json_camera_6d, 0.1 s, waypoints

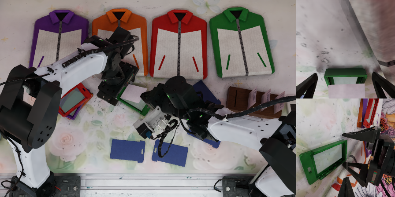R -12 -7 842, -69 -21 69, -51 -53 -68, 0. L -79 -24 905, 19 40 90, 51 -82 26, 89. Camera 872, -1 -30 -95
{"right": {"position": [-0.012, -0.007, 0.842], "rotation": [-0.506, 0.823, -0.258, -0.511, -0.527, -0.679], "gripper": 0.000}, "left": {"position": [-0.079, -0.024, 0.905], "rotation": [-0.839, -0.410, 0.359, 0.510, -0.821, 0.256], "gripper": 0.089}}

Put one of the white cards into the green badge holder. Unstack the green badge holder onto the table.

{"right": {"position": [-0.010, -0.004, 0.844], "rotation": [-0.511, 0.821, -0.255, -0.518, -0.531, -0.671], "gripper": 0.000}, "left": {"position": [-0.079, -0.024, 0.905], "rotation": [-0.842, -0.404, 0.358, 0.505, -0.824, 0.258], "gripper": 0.090}}
